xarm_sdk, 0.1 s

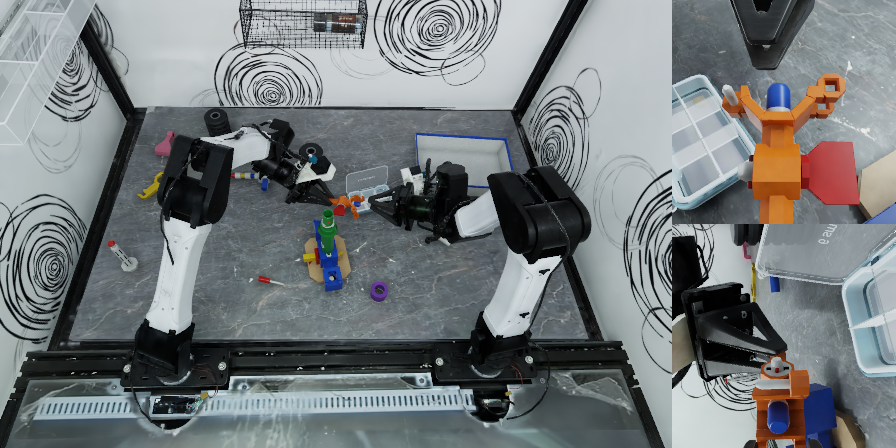R 346 -105 90, 35 89 -28, -10 -27 -96, 24. L 375 3 66, -28 -83 -49, -94 33 -2, 13. Camera -196 20 860, 53 -4 -85, -3 -100 3
right.set_servo_cartesian([346.3, -105.2, 89.9, -106.5, -0.2, -21.1])
right.set_gripper_position(220)
left.set_servo_cartesian([375.1, 2.9, 65.6, -177.8, -60.9, -111.3])
left.set_gripper_position(119)

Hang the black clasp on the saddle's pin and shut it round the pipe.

right.set_servo_cartesian([337.3, -105.5, 90.8, -106.5, -0.2, -19.9])
left.set_servo_cartesian([375.1, 2.9, 65.6, -177.6, -60.9, -111.5])
left.set_gripper_position(0)
